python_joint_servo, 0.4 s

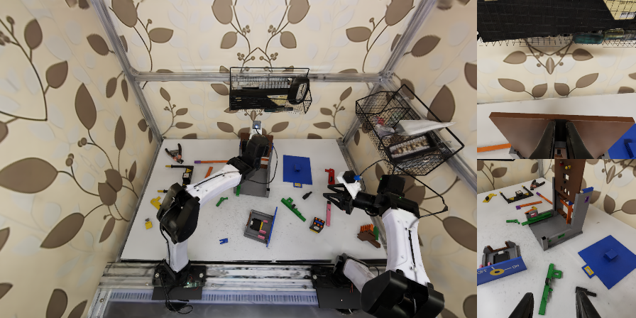R joints -26 59 52 -58 -62 -61, 245 -259 241, 57 70 -43, 78 -63 -1, 37. L joints -43 107 88 3 -33 -10, 476 3 292, 96 -13 -25, -13 -99 2, 12. Camera -127 70 889, 63 1 -78, 1 -100 -1
right.servo_j([-0.446, 1.029, 0.907, -1.007, -1.076, -1.070])
right.gripper.move(0.037)
left.servo_j([-0.746, 1.864, 1.528, 0.047, -0.583, -0.176])
left.gripper.move(0.012)

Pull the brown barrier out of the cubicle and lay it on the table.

left.servo_j([-0.750, 1.877, 1.609, -0.065, -0.552, -0.189])
left.gripper.move(0.009)
